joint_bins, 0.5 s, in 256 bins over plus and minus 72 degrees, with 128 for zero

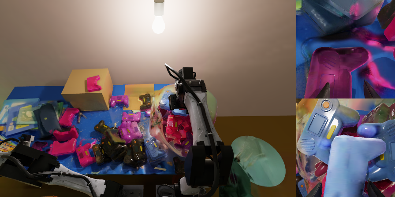R joints 0 88 86 -65 -1 -4, 352 -137 210, 40 3 -92, 8 -100 0, 61. L joints 79 139 110 -58 41 82, 201 585 23, 65 -8 -75, -9 -100 4, 46. Camera -105 -8 817, 64 2 -77, 0 -100 -3

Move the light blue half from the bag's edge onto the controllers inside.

128 128 118 139 128 128 138 128 128 128 128 128 128 127
